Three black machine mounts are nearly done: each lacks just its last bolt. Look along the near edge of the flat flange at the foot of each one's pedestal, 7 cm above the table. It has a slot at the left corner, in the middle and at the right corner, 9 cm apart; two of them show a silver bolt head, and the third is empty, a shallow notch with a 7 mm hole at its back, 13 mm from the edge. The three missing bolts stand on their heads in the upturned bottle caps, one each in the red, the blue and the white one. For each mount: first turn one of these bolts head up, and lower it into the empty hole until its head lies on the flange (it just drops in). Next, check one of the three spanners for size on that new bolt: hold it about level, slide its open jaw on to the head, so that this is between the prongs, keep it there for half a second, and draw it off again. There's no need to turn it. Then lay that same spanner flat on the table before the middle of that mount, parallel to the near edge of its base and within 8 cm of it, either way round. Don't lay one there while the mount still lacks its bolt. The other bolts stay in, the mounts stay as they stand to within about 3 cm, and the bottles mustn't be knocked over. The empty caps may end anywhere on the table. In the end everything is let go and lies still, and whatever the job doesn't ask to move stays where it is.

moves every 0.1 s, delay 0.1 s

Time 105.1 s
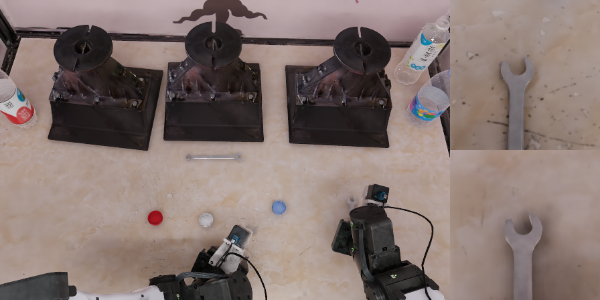C564 R572711316507576564597510478008 L510714296543568559583496444034

R514434592519483502493 L498509506505500500500
R515435592519487501493 L494510504504500502500
R517439592519490500493 L491512503503500504500
R508451579518496499493 L491509503503499504500
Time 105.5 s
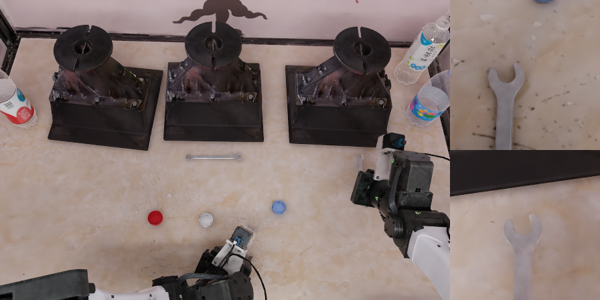C564 R578701338494575566598517490008 L512717297545566560582495444034

R501463566516501499493 L491507503503499504500
R496472550514504500493 L491506503503499503500
R494474543513505500493 L491505503503499503500
R499470536514506500493 L491505503503499503500
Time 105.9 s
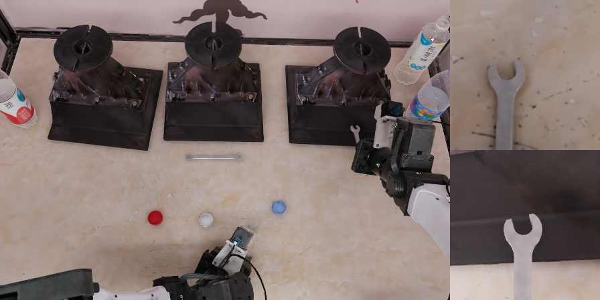C564 R577700352488574566598520494008 L512717297545566560582495444034

R504466531515507498493 L490506503503499504500
R508465529515507497493 L491505502502500503500
R508465528515506497493 L494503501
R509465528515506497493 L496502501
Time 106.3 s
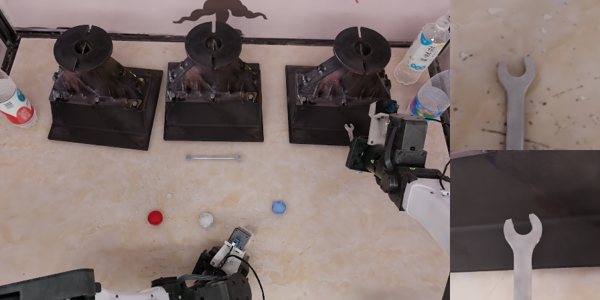C564 R575701353487574566597523494008 L510718297544565562583498444034

R509466527515506497493 L497502501
R508469525514505497493 L497502500
R506477518511504497493 L498502500
R504485511508502498493 L498502500
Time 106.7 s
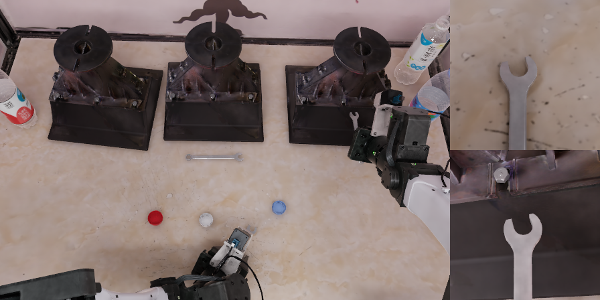C564 R576695358491569572597521492008 L510718297544565562582498443034

R502491506505501499493 L498502500
R501494503 L498502500
R500497500 L498502500
L498502499
